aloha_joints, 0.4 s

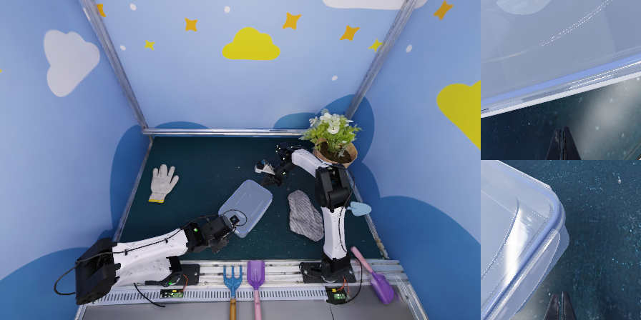R joints 20 127 98 -60 -42 -69, 378 -78 61, -17 64 -75, 97 -1 -23, 0. L joints -61 59 28 -33 -11 3, 137 121 47, 37 -26 -89, -80 -57 -17, 0. Camera -136 69 885, 63 -3 -78, -2 -100 3
[-1.073, 1.037, 0.489, -0.568, -0.199, 0.048, 0.00, 0.355, 2.217, 1.718, -1.050, -0.731, -1.205, 0.00]

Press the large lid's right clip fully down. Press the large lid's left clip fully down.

[-1.001, 1.221, 1.037, -1.178, -0.065, 0.029, 0.00, 0.411, 1.983, 1.738, -1.084, -0.484, -0.990, 0.00]
